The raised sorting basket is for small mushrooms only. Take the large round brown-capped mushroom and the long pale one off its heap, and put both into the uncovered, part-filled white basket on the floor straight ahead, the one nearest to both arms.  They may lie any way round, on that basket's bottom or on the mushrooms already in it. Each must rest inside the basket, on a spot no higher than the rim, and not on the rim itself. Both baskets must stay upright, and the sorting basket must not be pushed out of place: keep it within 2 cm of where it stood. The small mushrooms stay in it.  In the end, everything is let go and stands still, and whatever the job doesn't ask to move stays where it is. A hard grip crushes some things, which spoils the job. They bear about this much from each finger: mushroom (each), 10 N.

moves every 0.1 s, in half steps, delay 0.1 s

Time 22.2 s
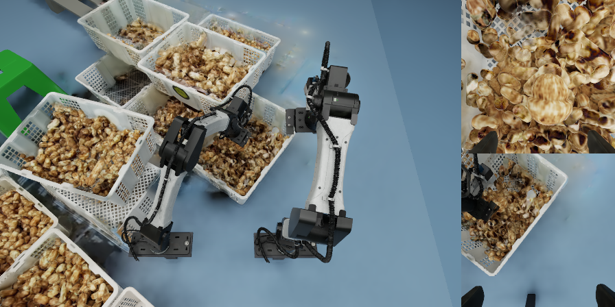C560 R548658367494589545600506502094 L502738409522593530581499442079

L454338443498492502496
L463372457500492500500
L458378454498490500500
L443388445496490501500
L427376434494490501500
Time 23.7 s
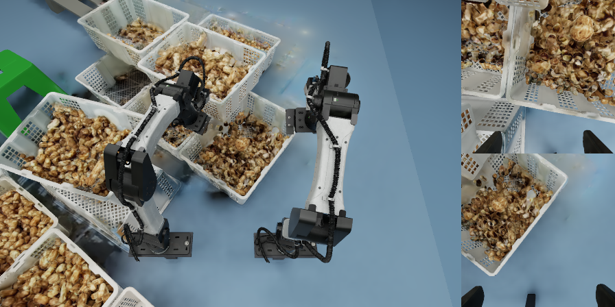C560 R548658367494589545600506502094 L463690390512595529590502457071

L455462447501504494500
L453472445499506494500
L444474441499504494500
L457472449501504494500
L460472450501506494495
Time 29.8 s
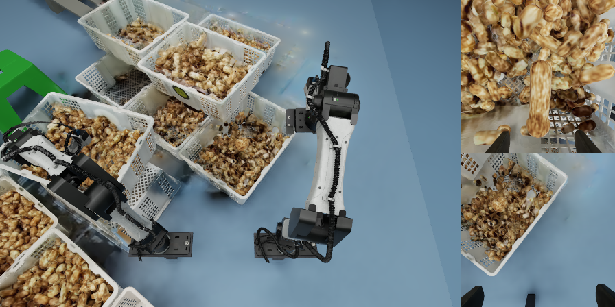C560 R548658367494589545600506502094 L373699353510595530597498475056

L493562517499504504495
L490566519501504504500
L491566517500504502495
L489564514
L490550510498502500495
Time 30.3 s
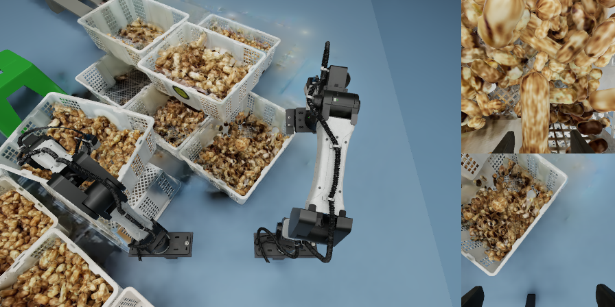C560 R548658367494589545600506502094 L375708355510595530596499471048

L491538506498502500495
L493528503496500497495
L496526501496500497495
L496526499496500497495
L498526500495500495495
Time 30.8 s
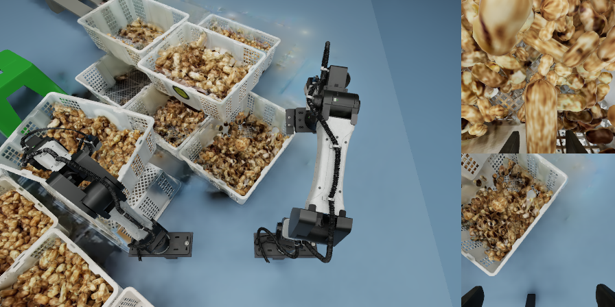C560 R548658367494589545600506502094 L374710356508595531596501471040

L498522498495500495495
L500514498496500497495
L498504498498500500495
L498500498500500502495
L500500498500500502495
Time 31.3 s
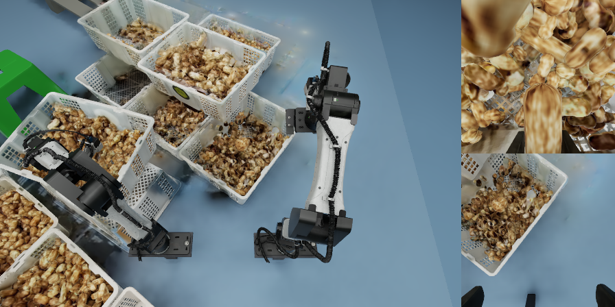C560 R548658367494589545600506502094 L374713356511595530596499470030

L500500498500500502495
L498498498500500502495
L498498498500500502495
hold
hold
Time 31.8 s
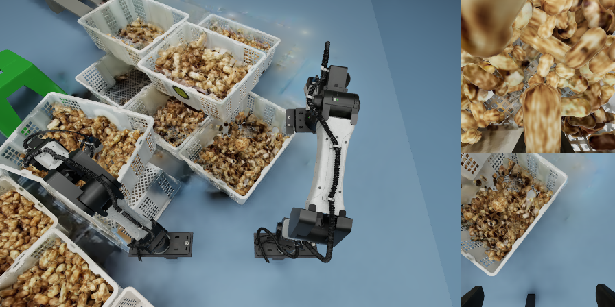C560 R548658367494589545600506502094 L374713356511595530596498470024

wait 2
L498480500
L498462500
L498426500
L500390500
L518364501
L541358499
L569384499496500491500
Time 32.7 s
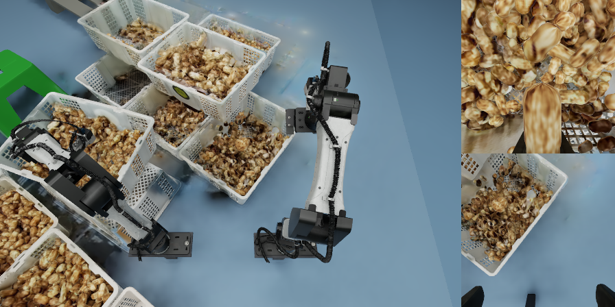C560 R548658367494589545600506502094 L371700358507595531595503470023

L582410499494496489500
L567448490492494488500
L541466485494492489500
L517476485495490493500
L510476488499490496500
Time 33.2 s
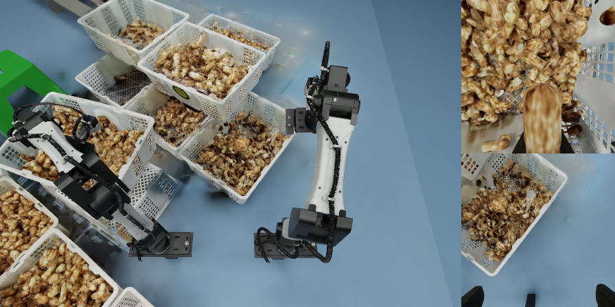C560 R548658367494589545600506502094 L381689360510595530594501466023

L508476491498492498500
L506476491500492498500
L505478493500494498500
L505484495
L505492497
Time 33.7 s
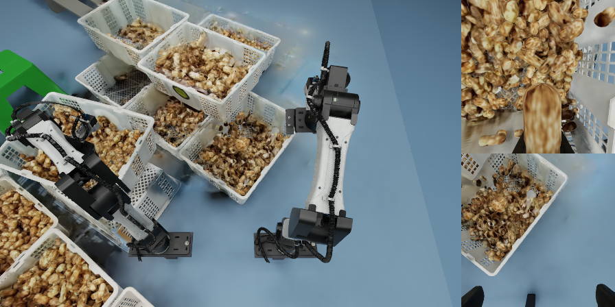C560 R548658367494589545600506502094 L382687359510595529595499469023

hold
hold
hold
hold
L523500506
L547500511502504500500
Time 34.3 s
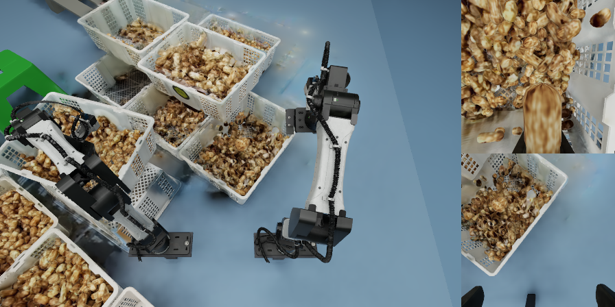C560 R548658367494589545600506502094 L382686359510595529595499470023

L573502512500506500500
L587508516500508500500
L584512518500506500500
L580516519500504500500
L575516522500502502500
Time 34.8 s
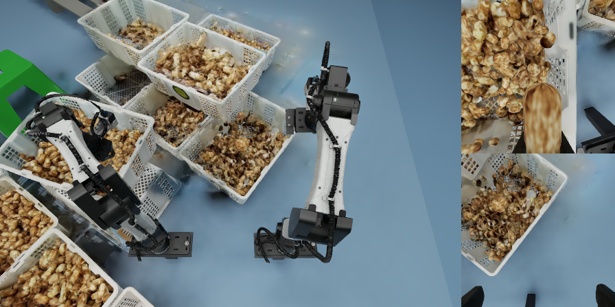C560 R548658367494589545600506502094 L399684360513595529593498464023

L575516524499502504500
L547514521
L547514523501498504500
L553516524
L570516529503502505500
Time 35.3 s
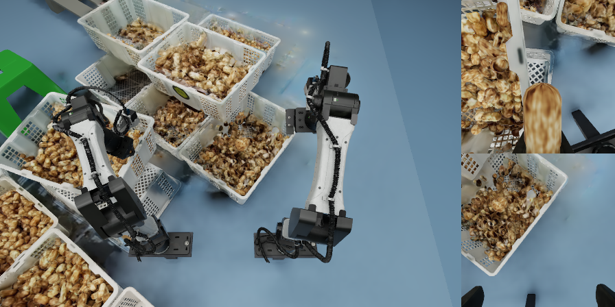C560 R548658367494589545600506502094 L414684362515595526592496461023

L550514526
L546512527505498505500
L553516530503498505500
L571518534503500505500
L551514530505498505500
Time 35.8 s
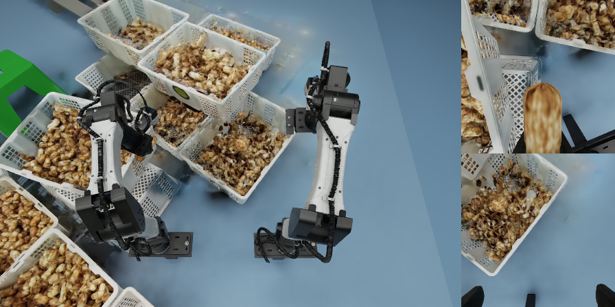C560 R548658367494589545600506502094 L429685364516596525590496456023

L547514531505496505500
L555514535505496505500
L570516537507500505500
L552516536508498503500
L550518540506496503500
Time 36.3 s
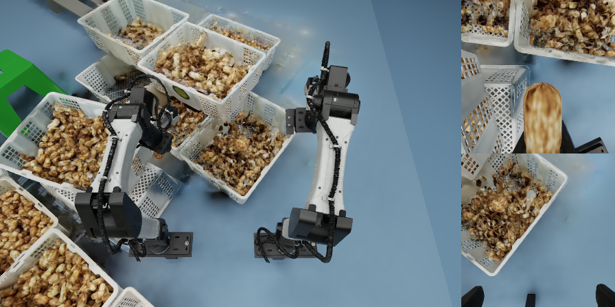C560 R548658367494589545600506502094 L443685366517596524588497453023

L559520544505496505500
L576522549505500505500
L558518547506498503500
L557510555510496502500
L564508559512496502500
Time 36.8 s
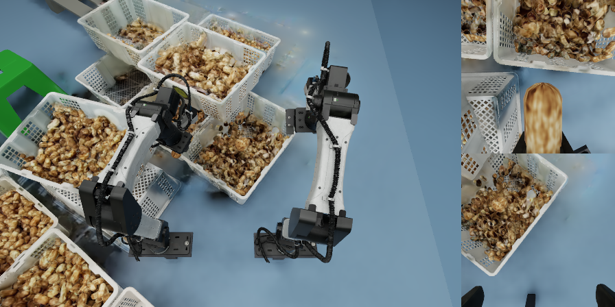C560 R548658367494589545600506502094 L456688367517596521587496451023

L582510560512500502500
L565512553510500502500
L563516554510498502500
L569518556510498502500
L589522559512500502500
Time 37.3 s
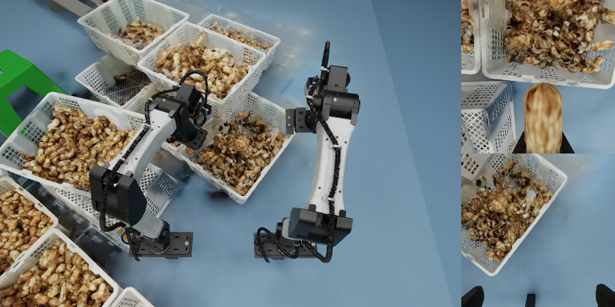C560 R548658367494589545600506502094 L468688371517596521586496449023

L569522554510500502500
L565530553512498500500
L567536555512498500500
L583544558512500500500
L572536552512502500500
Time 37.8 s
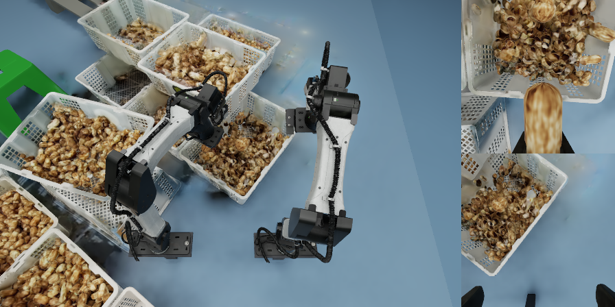C560 R548658367494589545600506502094 L479692374516597520585497448023

L563548552512500500500
L558556551512500500500
L567570553512502500500
L556560547512502500500
L548568546513502498500
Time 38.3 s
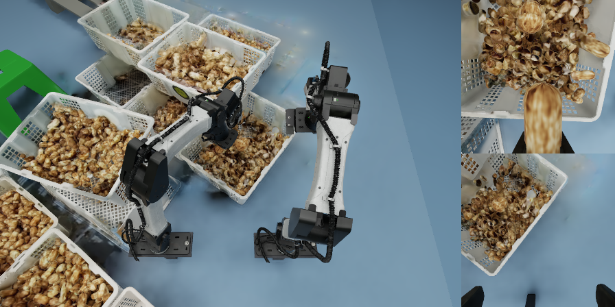C560 R548658367494589545600506502094 L490700378516597519584497446023

L541578544513502498500
L541600540510504500500
L533594529508504501500
L526596525508504501500
L522596526510506500500
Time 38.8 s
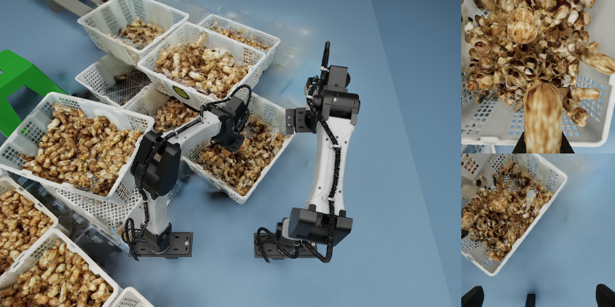C560 R548658367494589545600506502094 L497713381517596520583497444023

L521610528510506500500
L518596524508506501500
L516596521508506501500
L516594521510508500500
L513590517510508500500
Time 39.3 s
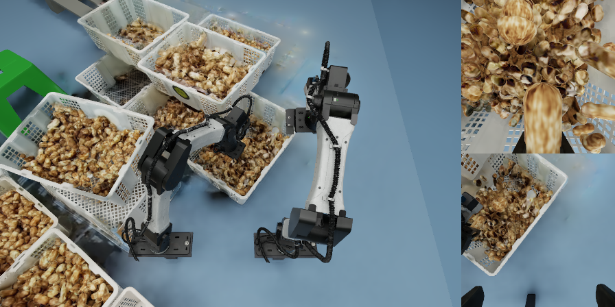C560 R548658367494589545600506502094 L498726382517596520583497444023

L510604512508508501500
L508604510508506499500
L510590512510506500500
L508586510510506500500
L508578512510506500500
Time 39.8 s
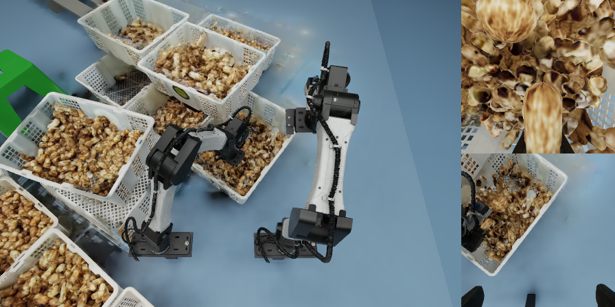C560 R548658367494589545600506502094 L497740382517597520582497443023

L508574510510506500500
L505572505508506501500
L503562505508506501500
L503556505508506501500
L504552503506506501500
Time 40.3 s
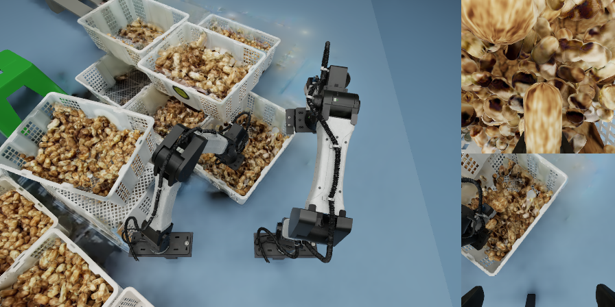C560 R548658367494589545600506502094 L498748383518596521582497443023

L502552500506506503500
L500554498506506503500
L498556498504506503500
L497556495503506505500
L498548498503506505500
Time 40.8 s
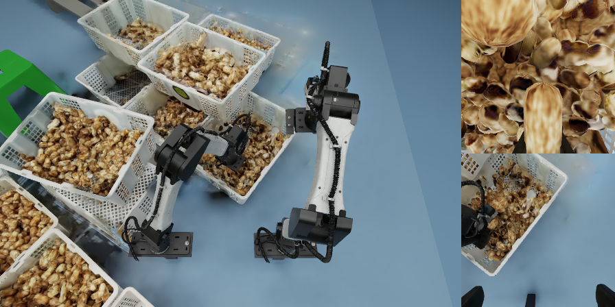C560 R548658367494589545600506502094 L498752383519596522582497443023

L498542498506506503500
L498536498506506503500
L498536498506506503500
L499534496504506503500
L499534496503506505500
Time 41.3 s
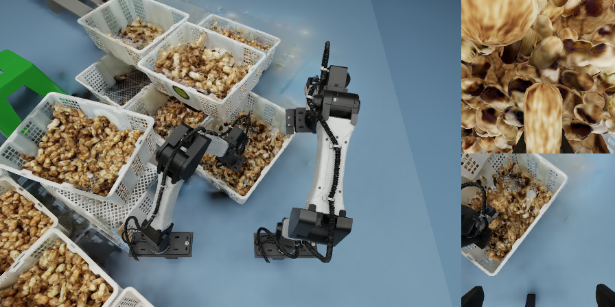C560 R548658367494589545600506502094 L498753383519596522582497443023

L499530496503504505500
L500518500
L500512500
L498508500
L498506500
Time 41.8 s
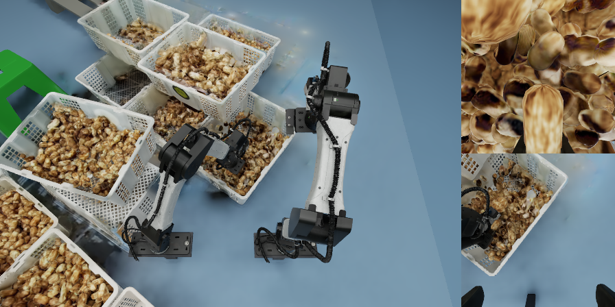C560 R548658367494589545600506502094 L498756383518595524581499441023

L498506500
L498506500
L498504500
L498504500500500500522
L498504498500500500522
L493504503500498502513
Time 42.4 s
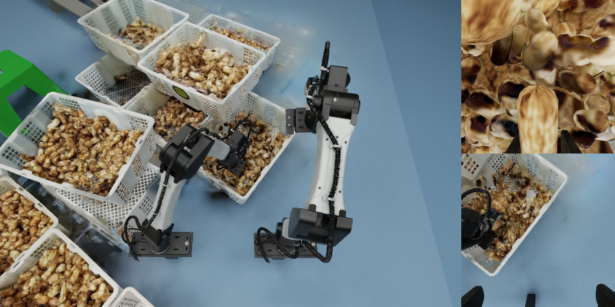C560 R548658367494589545600506502094 L500757382519595523580499440038

L486504508
L486502508
L486502510
L486482510
L486460510
L486420508
L486382508
L486342508502496500515
L495358515505496497515
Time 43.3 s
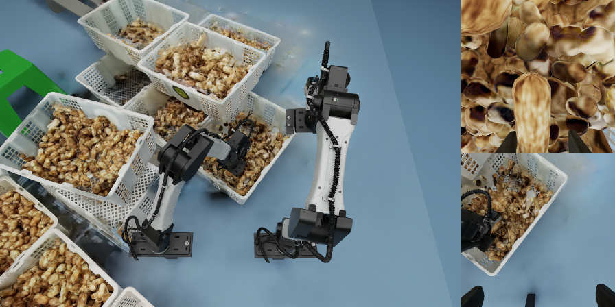C560 R548658367494589545600506502094 L499752380517596521579499439049

L492354511505496497508
L484358499500496500521
L476346489495496503521
L477344492498496502523
L477354492500496500513
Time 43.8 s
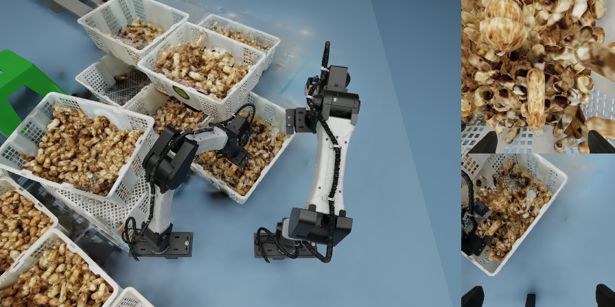C560 R548658367494589545600506502094 L500731382519595524579499439083

L474398487498496502507
L472434485495496503500
L476452487
L479454494
L484452499
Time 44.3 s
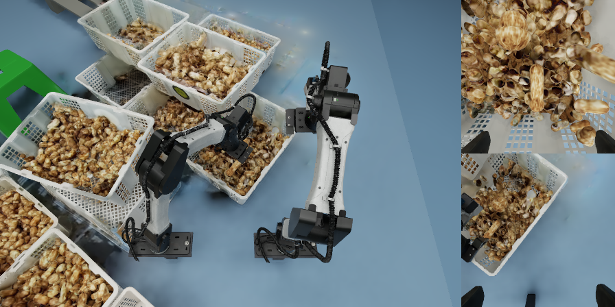C560 R548658367494589545600506502094 L499721381518596523580499439093

L486450501
L489452502
L495462503
L498482500
L497502495
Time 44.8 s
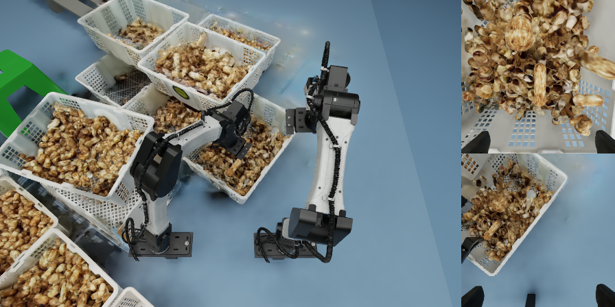C560 R548658367494589545600506502094 L498714382519595525580499441093

L497510495
L498508498
L500508500
L500508500
L500508500
L500508500
L498508498
L498508498
L498508498
L498508498
L498508498
L498508498
L498508498
L498506498
L498506498
L498506498
L498506498
L498506498
hold
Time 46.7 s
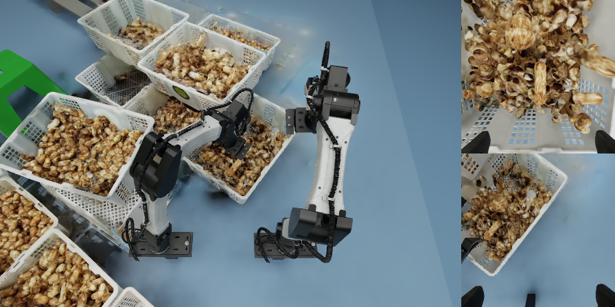C560 R548658367494589545600506502094 L498714381518595524580499441093

hold
hold
hold
hold
hold
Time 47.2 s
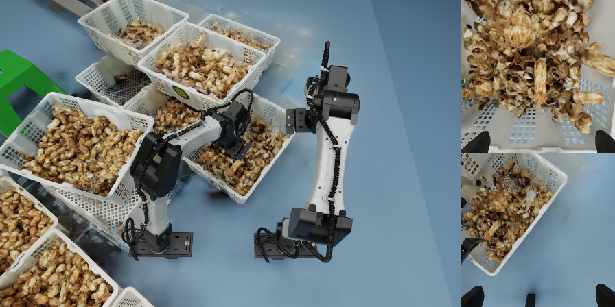C560 R548658367494589545600506502094 L497715381518595523580499441093

hold
hold
hold
hold
hold
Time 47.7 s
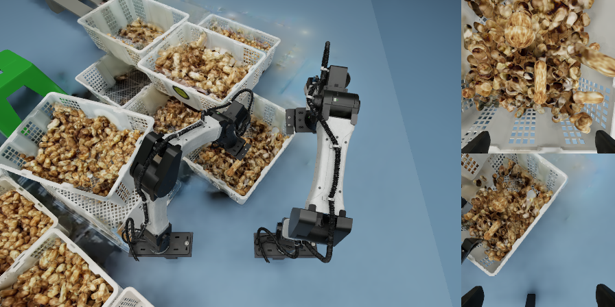C560 R548658367494589545600506502094 L497715381518596523580499441093

done
